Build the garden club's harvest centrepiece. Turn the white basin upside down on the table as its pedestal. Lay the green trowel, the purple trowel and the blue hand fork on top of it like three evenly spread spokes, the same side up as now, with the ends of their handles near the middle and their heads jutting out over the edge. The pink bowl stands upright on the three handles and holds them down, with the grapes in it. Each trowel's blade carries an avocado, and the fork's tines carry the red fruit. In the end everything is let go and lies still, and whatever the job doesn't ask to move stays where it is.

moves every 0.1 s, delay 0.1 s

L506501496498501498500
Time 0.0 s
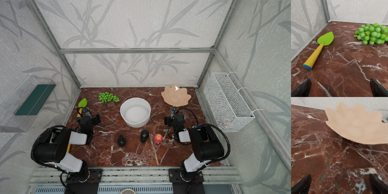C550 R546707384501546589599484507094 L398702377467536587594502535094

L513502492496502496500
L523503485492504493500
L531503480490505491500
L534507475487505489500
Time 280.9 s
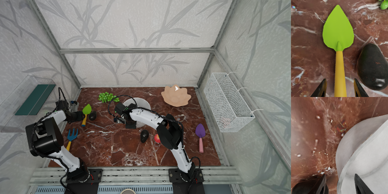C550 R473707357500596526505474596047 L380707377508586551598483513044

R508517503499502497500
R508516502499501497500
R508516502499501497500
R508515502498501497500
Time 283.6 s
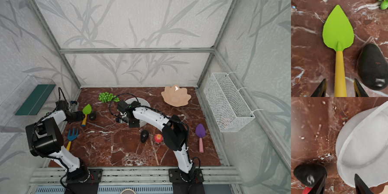C550 R479700355502597526496474597047 L380707377508586551598483513044

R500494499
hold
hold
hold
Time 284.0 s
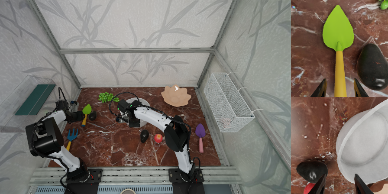C550 R480697354500597526497474597047 L380707377508586551598483513044

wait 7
R495503502500503500500
R491507503500506500500
R491514504499507499500
R495525504498507498500
R498532503498505497500
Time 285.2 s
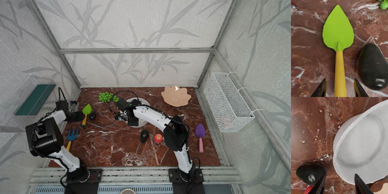C550 R477697356499596527502473596047 L380707377508586551598483513044

R499532504499503498500
R501528503499502498500
R502529503499501497500
R502528503499501497500
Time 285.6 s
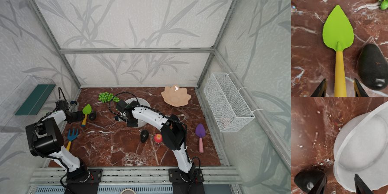C550 R476701357499596527504474596047 L380707377508586551598483513044

R502528502499501497500
R503528502498501497500
R504527502498501497500
R504527502498501497500
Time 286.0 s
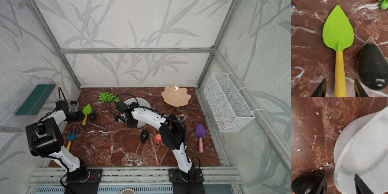C550 R475704358499596527504473596047 L380707377508586551598483513044

R505527502498501496500
R505525501498500496500
R505523500498500496500
R506520500498500497500
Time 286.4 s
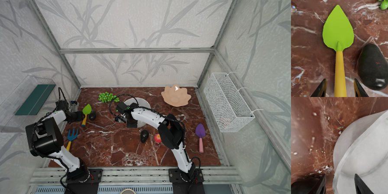C550 R475707358499596527504473596047 L380707377508586551598483513044

R506518500498500497500
R506518499498500496500
R506517498498500496500
R505516498498500497500
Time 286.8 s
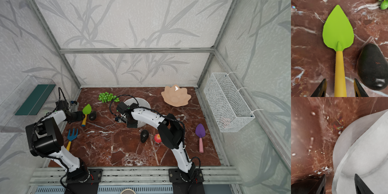C550 R475708359500596527505474596047 L380707377508586551598483513044

R504511499
R502503501
hold
R500498501
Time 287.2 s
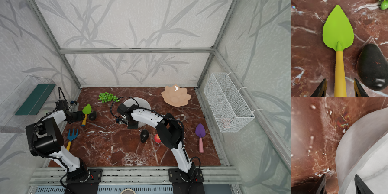C550 R477712358502597525504475597047 L380707377508586551598483513044

hold
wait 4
R500499500500500500460
R500499500500500500460
R500499500500500500474
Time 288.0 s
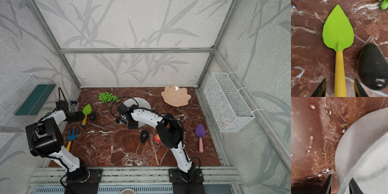C550 R477712358502597525504475597017 L380707377508586551598483513044

R499499500500500500494
R499499500500500500494
R499499500500500500494
R499491500
R499483500
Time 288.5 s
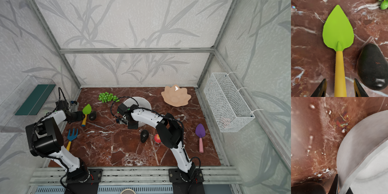C550 R477712358502597525504475597007 L380707377508586551598483513044

R499470500
R498461501
R497457500499501505494
R497457499498502507494
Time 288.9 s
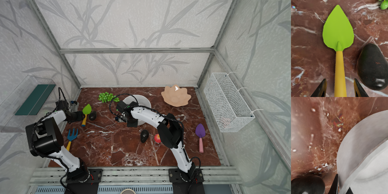C550 R476705359502597525504475597007 L380707377508586551598483513044

R493462498496504513494
R489462499495505518494
R483461501494507524494
R477455502494508528494
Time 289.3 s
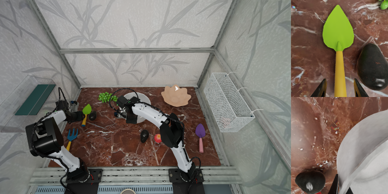C550 R474698360494598521509479597007 L380707377508586551598483513044

R471450503495508530494
R466447504495508532494
R463447504495508533494
R462447505494508533494
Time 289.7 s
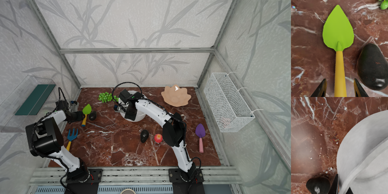C550 R468689362475596515521490597007 L380707377508586551598483513044

R461448505493508533494
R460447506493508533494
R460450505491508533494
R460453504490508532494
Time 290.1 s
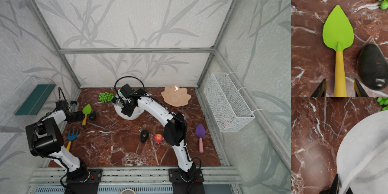C550 R459679364454588511531504595007 L380707377508586551598483513044

R460455504489508532494
R461456505488508532494
R462457504487507531494
R463458504486507530494
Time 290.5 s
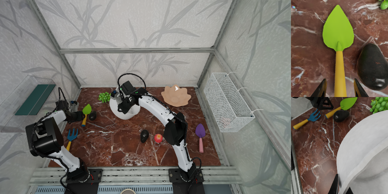C550 R450671365436576507538523589007 L380707377508586551598483513044

R466461502484506529494
R468463501483505528494
R471466499481504527494
R474467498480503525494
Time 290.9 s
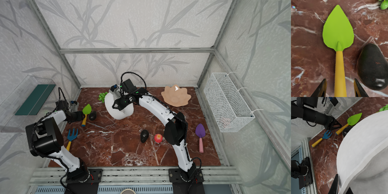C550 R443662367421561504539545580007 L380707377508586551598483513044

R477466496480502525494
R480464495480501524494
R485465493479500524494
R489461492480500524494
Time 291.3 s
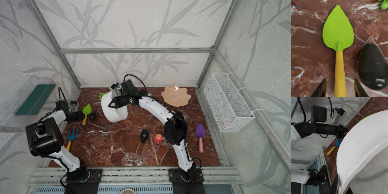C550 R438658367412548497535568565007 L380707377508586551598483513044

R493459490481499525494
R497452487482499526494
R502444484484498528494
R505440483486498530494
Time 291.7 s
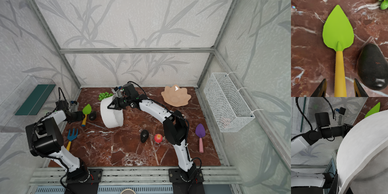C550 R436660367407535491528587541007 L380707377508586551598483513044

R508442484488498530494
R509448485488498530494
R511456486488497530494
R513461486489497530494
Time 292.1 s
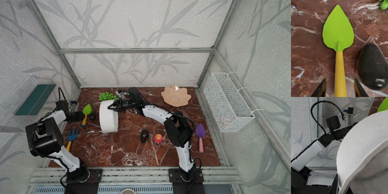C550 R438658365402515490513597519007 L380707377508586551598483513044

R514463488492497528494
R513467490495497525494
R511474492497497522494
R510484493498498517494
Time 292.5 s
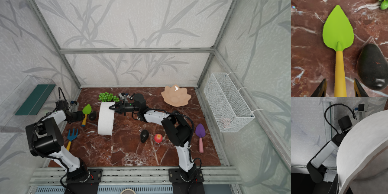C550 R442654364401493490493600504007 L380707377508586551598483513044

R509490494499498514494
R509491495500499513494
R508491497500499512494
R508494497500500511494
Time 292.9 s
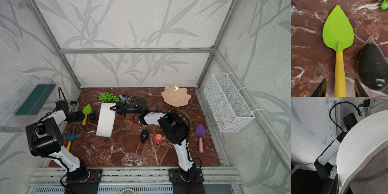C550 R443655363402484489484599497007 L380707377508586551598483513044

R507493498501500509494
R507491498503501508494
R506489498504501507494
R505489498504502506494
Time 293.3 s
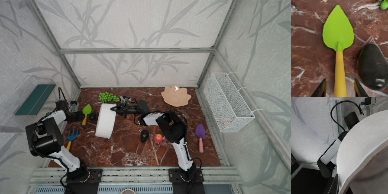C550 R444656363403480489480598493007 L380707377508586551598483513044

R504491498504502505494
R504493499504502505494
R503493498503501504494
R502493499503501503494
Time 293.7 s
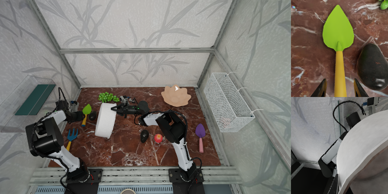C550 R445655363403477489478597495007 L380707377508586551598483513044

R502496499
hold
hold
hold
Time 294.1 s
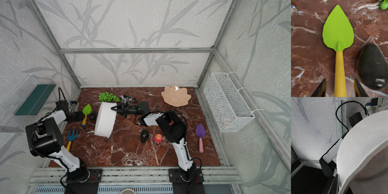C550 R446654363404476490476597497007 L380707377508586551598483513044

hold
R499503500502500501494
R498508500503500501494
R496514500504501501494
R495520501505501500494
R495517500504501500494
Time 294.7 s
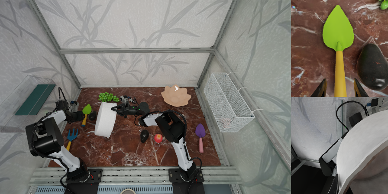C550 R445655363404475489475597499007 L380707377508586551598483513044

R496515500504501500494
R497511499504500501494
R497512499504500501494
R497512499503500500494
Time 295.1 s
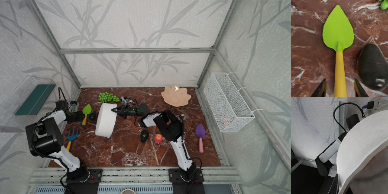C550 R445659363404475490475597502007 L380707377508586551598483513044

R497512499
R498511499
R498511499
R498509499
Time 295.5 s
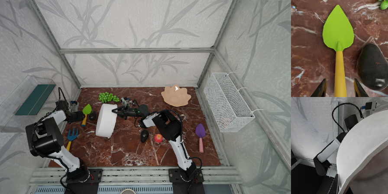C550 R445662363404475490474597503007 L380707377508586551598483513044

R498507499
R499505499
R498505499
R498505498
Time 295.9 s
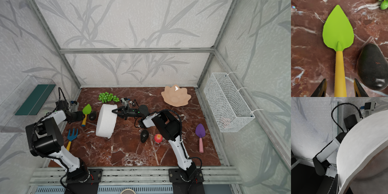C550 R445662363404475490474597504007 L380707377508586551598483513044

R498505499
R499504499
R499504499
R499504500
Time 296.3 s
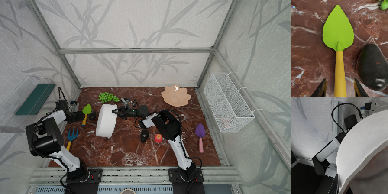C550 R445663363404474490474596505007 L380707377508586551598483513044

R499503500
R499503500
R499503500
R499503500
R499503500
R499503500
R499503500
R501504500499500499508
R504504500
R508506500499500498500
R513507500499500497500
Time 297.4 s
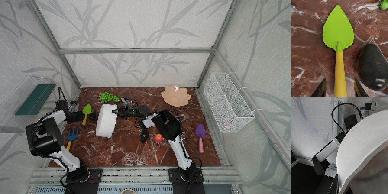C550 R445663363404474490474596505007 L380707377508586551598483513044

R515509499498499496500
R517511500497499494500
R519512501497499493500
R519514501496499492500
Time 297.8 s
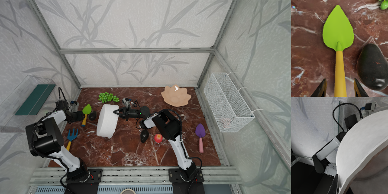C550 R448663363404474490473596507007 L380707377508586551598483513044

R518516501496499491500
R517519500495498491500
R517521500494498490500
R517524500493498489500
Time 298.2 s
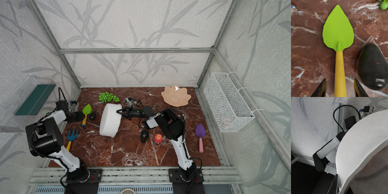C550 R452663363403475491475596510008 L380707377508586551598483513044

R519527500492498488500
R520531500491498488500
R522535501490497487500
R524540501489497486508
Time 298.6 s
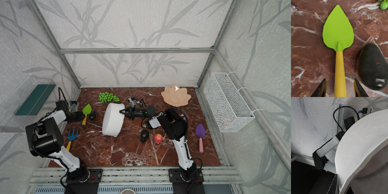C550 R457664363403477492477596513009 L380707377508586551598483513044

R525544501488497485500
R525548500487497485500
R524551500486497484508
R524555500485498483500
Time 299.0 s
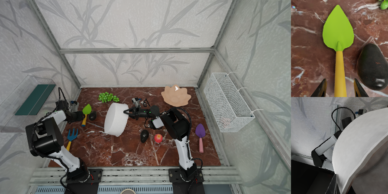C550 R463666364402481492480597515012 L380707377508586551598483513044

R525558501484498482514
R524561501483498482500
R523558500483498484526
R519535497493498490518
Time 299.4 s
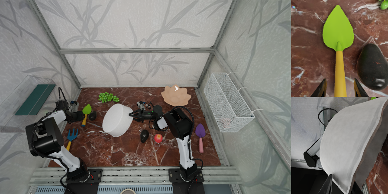C550 R470680366400494494494600504031 L380707377508586551598483513044

R518526496497498492523
R518521496500498494513
R518519497501498494511
R517516498502499495500
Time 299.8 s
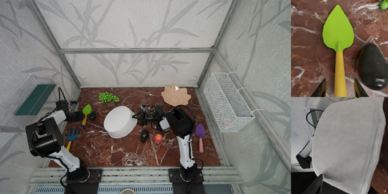C550 R475691366400503494503600499058 L380707377508586551598483513044

R514513497502499496500
R512511496501498497500
R511509496501498498500
R511509496501498498500
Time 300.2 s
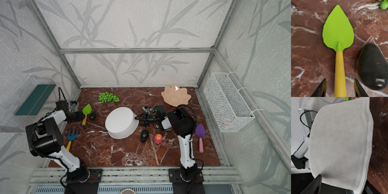C550 R479697366400508494508600499061 L380707377508586551598483513044

R511510497501498498506
R511511496501498497506
R510512496500498497505
R510512496500498496500
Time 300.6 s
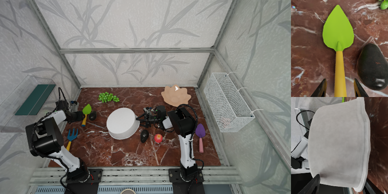C550 R481700366401511494511599500067 L380707377508586551598483513044

R510510497501498495500
R510509498501498494500
R510504500502498492500
R509498502504499490500
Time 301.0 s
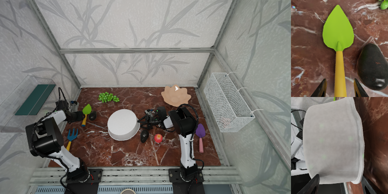C550 R484707365402518493518598498068 L380707377508586551598483513044

R508492503505499487506
R509489501504500484506
R508487501503500485500
R507487499502500486500
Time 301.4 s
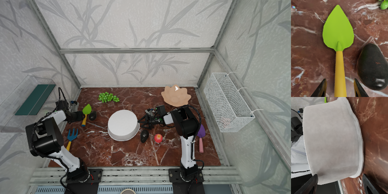C550 R485709366405530492530595501073 L380707377508586551598483513044

R506488498501500491500
R504488498501500495500
R506481500
R508472503503500500500
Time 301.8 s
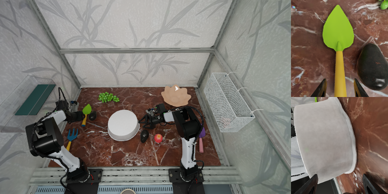C550 R487711365409540492541591500073 L380707377508586551598483513044

R515462504504501500500
R521454504505501499500
R530453501505503494500
R535457497503503489500
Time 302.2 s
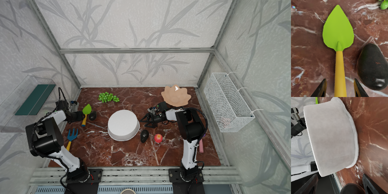C550 R491705365410543493543590500073 L380707377508586551598483513044

R539467490502504484500
R542477485500504481500
R545486480499505479495
R546489479499505479495
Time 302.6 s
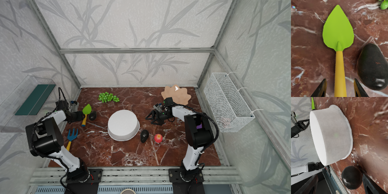C550 R502698365417556498556583501072 L380707377508586551598483513044

R547491480500504479495
R547493479500504479495
R547495478500504479495
R547496477500504479495
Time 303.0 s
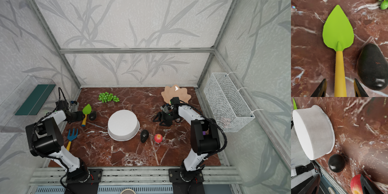C550 R515698361431572502572569498065 L380707377508586551598483513044

R547498476499504480495
R548500474498504480495
R547502473497503480495
R547502473498503480495
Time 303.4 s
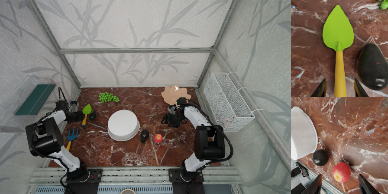C550 R529699357447584506584554495058 L380707377508586551598483513044

R546501473498503480495
R547501473498504480495
R547501473498504480495
R547501473498504479495
